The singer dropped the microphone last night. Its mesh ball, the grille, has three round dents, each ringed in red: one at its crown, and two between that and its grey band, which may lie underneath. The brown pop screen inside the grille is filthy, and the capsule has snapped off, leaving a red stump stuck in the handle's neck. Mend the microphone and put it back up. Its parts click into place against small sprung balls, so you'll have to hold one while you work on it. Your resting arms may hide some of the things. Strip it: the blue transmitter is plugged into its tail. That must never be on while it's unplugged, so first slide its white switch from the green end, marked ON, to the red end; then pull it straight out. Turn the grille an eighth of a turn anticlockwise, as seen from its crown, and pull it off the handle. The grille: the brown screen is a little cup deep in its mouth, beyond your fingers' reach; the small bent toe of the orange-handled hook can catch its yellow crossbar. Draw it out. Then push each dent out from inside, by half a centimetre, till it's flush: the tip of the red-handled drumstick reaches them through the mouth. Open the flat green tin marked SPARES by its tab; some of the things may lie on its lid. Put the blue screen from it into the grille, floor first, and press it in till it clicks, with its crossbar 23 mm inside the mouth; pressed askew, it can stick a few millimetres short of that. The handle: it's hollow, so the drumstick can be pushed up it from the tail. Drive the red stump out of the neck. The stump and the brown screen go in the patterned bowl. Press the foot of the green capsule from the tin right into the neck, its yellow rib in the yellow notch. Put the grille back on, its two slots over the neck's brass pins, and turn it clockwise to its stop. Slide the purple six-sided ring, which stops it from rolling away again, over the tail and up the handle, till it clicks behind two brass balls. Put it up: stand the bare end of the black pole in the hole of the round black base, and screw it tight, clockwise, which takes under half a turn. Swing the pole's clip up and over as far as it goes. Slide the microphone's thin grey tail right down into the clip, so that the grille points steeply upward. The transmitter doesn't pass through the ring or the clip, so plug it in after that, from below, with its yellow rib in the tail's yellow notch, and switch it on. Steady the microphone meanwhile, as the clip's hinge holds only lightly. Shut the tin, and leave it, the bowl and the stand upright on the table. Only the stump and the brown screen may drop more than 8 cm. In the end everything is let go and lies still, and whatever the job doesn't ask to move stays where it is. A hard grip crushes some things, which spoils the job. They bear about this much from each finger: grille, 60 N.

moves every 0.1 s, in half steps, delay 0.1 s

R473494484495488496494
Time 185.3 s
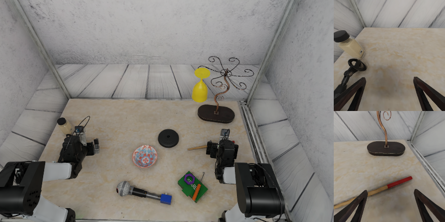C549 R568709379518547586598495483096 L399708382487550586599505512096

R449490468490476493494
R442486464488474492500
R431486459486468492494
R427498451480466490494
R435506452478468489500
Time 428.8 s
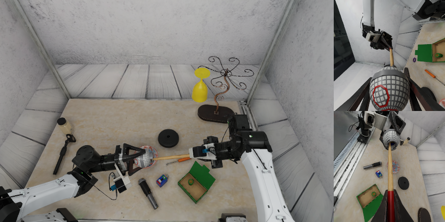C549 R522657333419557517490460591012 L482658332599492510509599487064

R506504502 L465512492
R504504501 L460514488
R502504501 L460518488
L464516487
L469514487
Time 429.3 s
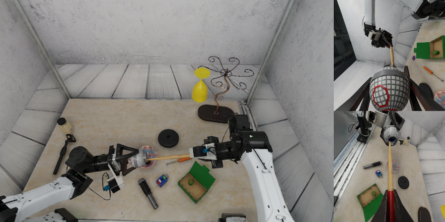C549 R522658333420557517491460591012 L476659332599492512510599487064

L478512483
L480512482
L482514484496504501490
L479518487494502500490
L477518487494502500490
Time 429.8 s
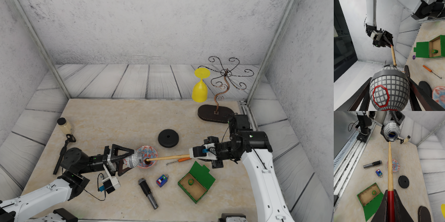C549 R523658333420558517491460591012 L473659332599491512511599488064

L481518488494504500490
L487514488496504501490
L491514487495504503490
L493516488493504502490
L495516490493504502490
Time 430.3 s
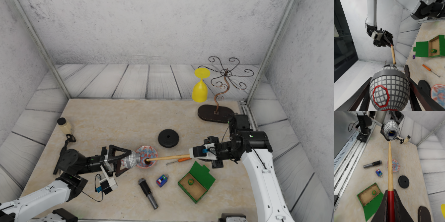C549 R523658333420558517491460591012 L471659331599490512511599489064

L494520492493502502490
L495516494493502502490
L497510495
hold
hold
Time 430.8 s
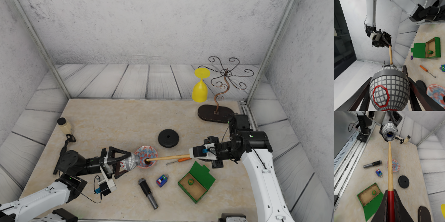C549 R523658333420558517491460591012 L470661330599491511510598486064

hold
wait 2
R505496510500502500490 L498518493487496509490
R509494517500506500490 L494536484475494515490
R508494517 L493554481464490525490
R506494514 L492572485457486533490
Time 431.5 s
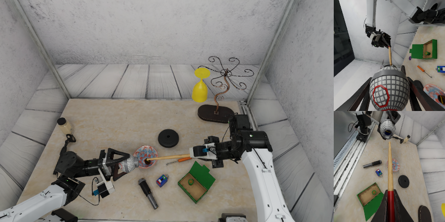C549 R523658334421558518492461592012 L469661328599494512508598481064

R504492509 L495588488452486542490
R502492509 L493590490453486547490
R502492509 L493580490458488550490
R502492509 L489576486464490552490
R502494507 L487572481469492556490
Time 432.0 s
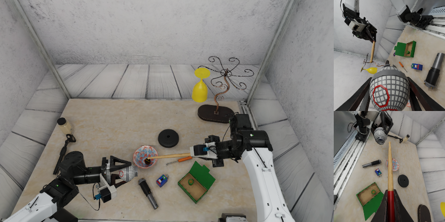C549 R524658335421558518492460591012 L468673325596520518490590457064

R501498502 L483572478473494557490
L482568476477496558490
L482566476481500559490
L480566477484502560490
L480562477487504559490
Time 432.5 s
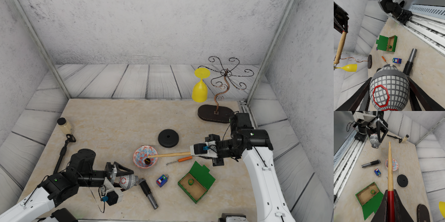C549 R524658335421558519493460591012 L466685321584552514464574443064

L477556479491506558490
L477550479493508558490
L478544481498510558490
L478544481498512556490
L476544483500514556490
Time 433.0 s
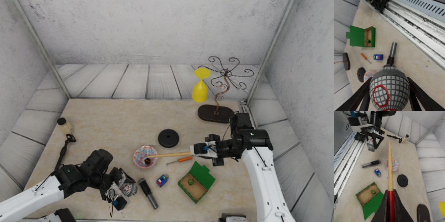C549 R524658335421558519493460591012 L464696316561579506439551439064

L476542483500514556490
L476538483502518557490
L476536483503518555490
L475536484503520555490
L473534484503522555490
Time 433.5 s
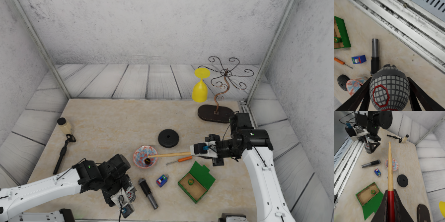C549 R524658335421558519493460591012 L462705313532595501421527445064

L475534484505524556490
L475534486505526554490
L474536488503520540490
L477532493502512528490
L480526496501508517490
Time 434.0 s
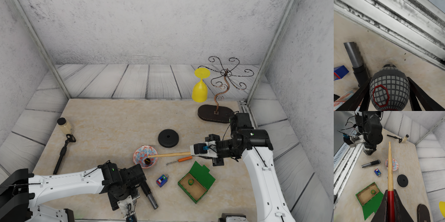C549 R524658335421558519493460591012 L460713310505600501411505455064

L483526495500508513490
L484528491499508512490
L486526492497508512490
L488524490497508510490
L488526490497506510490
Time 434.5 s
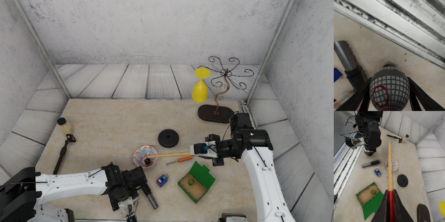C549 R524658335421558519493460591012 L459717311502600502410503456064

L486524490497506510490
L486520490497508510490
L488514492497508510490
L486510490495506509490
L486508490495506509490
